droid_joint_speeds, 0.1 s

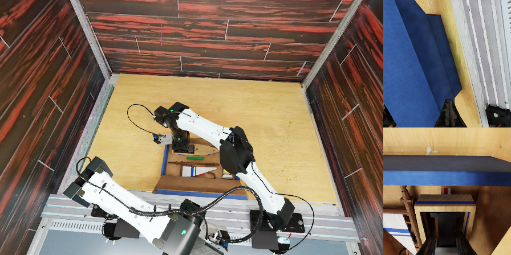R joints 56 144 135 -85 4 -35, 269 76 62, 0 -11 -99, 100 2 0, 27. L joints -115 95 89 -88 -39 -5, -18 8 219, 59 -20 -78, -72 29 -62, 0. Camera -159 16 883, 55 3 -84, 7 -100 1

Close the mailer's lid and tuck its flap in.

[-0.03, -0.33, -0.14, -0.02, -0.05, -0.05, 0.71, 0.00, 0.00, 0.00, 0.00, 0.00, 0.00, 1.00]
